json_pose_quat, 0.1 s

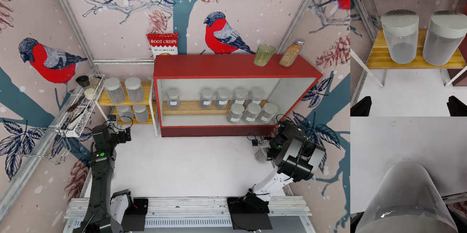R 267 -492 78, 0 -1 -100, 97 -25 1, 91. L 321 354 256, 90 0 -44, 0 -100 0, 92. Camera -123 66 883, 65 0 -76, -1 -100 0
{"right": {"position": [0.267, -0.492, 0.078], "rotation": [0.005, 0.791, 0.612, -0.001], "gripper": 0.091}, "left": {"position": [0.321, 0.354, 0.256], "rotation": [0.001, -0.849, -0.002, -0.529], "gripper": 0.092}}

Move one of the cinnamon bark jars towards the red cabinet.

{"right": {"position": [0.268, -0.492, 0.065], "rotation": [-0.010, 0.791, 0.612, -0.006], "gripper": 0.092}, "left": {"rotation": [0.000, -0.848, -0.001, -0.530]}}
